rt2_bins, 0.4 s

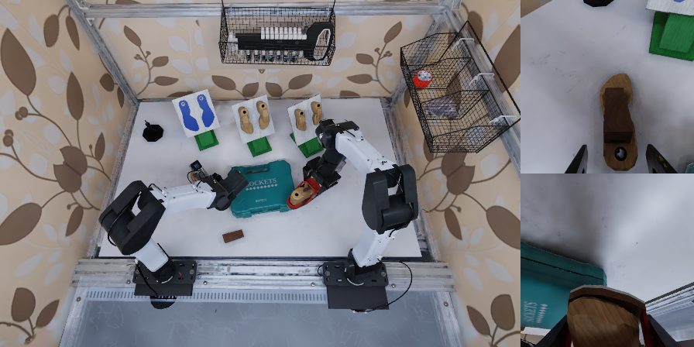R 268 -181 111, -24 28 -93, -78 -63 1, 61. L 297 202 79, 62 50 -61, 63 -77 0, 48. Camera -122 -27 947, 47 3 -88, 1 -100 -2

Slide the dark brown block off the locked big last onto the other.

0 128 128 128 128 128 128 200 129 124 135 126 126 126 237
